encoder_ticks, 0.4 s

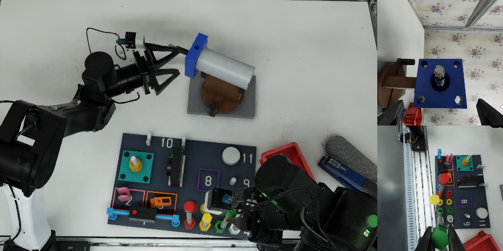R joints 57 54 72 -76 -16 -22, 71 -109 269, 7 58 -81, 99 -13 0, 18. L joints -20 121 60 57 46 -90, 441 10 156, 40 -92 -4, 5 -2 100, 89. Camera -23 -23 990, 34 0 -94, 1 -100 1
2693,2661,2864,1188,1869,1803,18,1820,3425,2729,2695,2571,1027,89

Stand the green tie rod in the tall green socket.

2693,2650,2838,1205,1868,1803,0,1820,3425,2729,2695,2571,1027,90
